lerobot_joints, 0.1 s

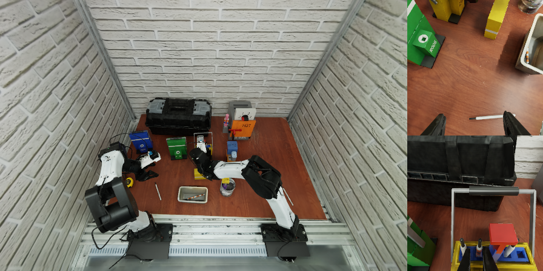R joints 55 127 79 20 46 20, 420 81 104, 93 9 -34, 10 -99 1, 12. L joints 27 84 60 -71 40 95, 250 305 147, 23 -61 -76, -92 -39 3, 59. Camera -117 68 885, 62 0 -78, 0 -100 1
{"right_j1.pos": 54.8, "right_j2.pos": 127.2, "right_j3.pos": 79.1, "right_j4.pos": 19.9, "right_j5.pos": 45.6, "right_j6.pos": 20.2, "right_grip.pos": 13, "left_j1.pos": 26.7, "left_j2.pos": 84.0, "left_j3.pos": 60.2, "left_j4.pos": -70.9, "left_j5.pos": 40.2, "left_j6.pos": 94.8, "left_grip.pos": 65}

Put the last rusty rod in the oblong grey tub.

{"right_j1.pos": 53.8, "right_j2.pos": 128.8, "right_j3.pos": 80.6, "right_j4.pos": 20.2, "right_j5.pos": 44.8, "right_j6.pos": 19.6, "right_grip.pos": 12, "left_j1.pos": 26.7, "left_j2.pos": 84.0, "left_j3.pos": 60.2, "left_j4.pos": -70.9, "left_j5.pos": 40.2, "left_j6.pos": 94.8, "left_grip.pos": 66}
